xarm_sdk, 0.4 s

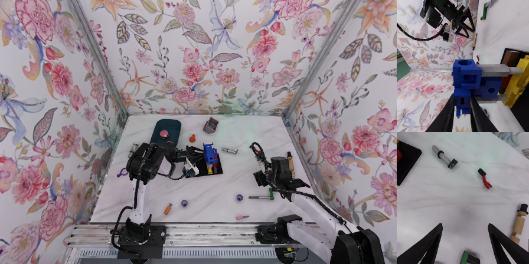R 268 -262 87, 65 7 -76, 38 -89 24, 79. L 348 36 123, 13 -99 0, 0 0 -100, 26. Camera -124 71 882, 63 -1 -77, 0 -100 1
right.set_servo_cartesian([268.1, -261.8, 87.5, 162.5, -37.4, 33.9])
right.set_gripper_position(711)
left.set_servo_cartesian([347.6, 35.7, 122.7, -89.9, -0.2, -172.4])
left.set_gripper_position(236)

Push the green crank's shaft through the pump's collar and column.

right.set_servo_cartesian([243.8, -283.0, 83.6, 178.8, -30.1, 8.5])
right.set_gripper_position(718)
left.set_gripper_position(192)
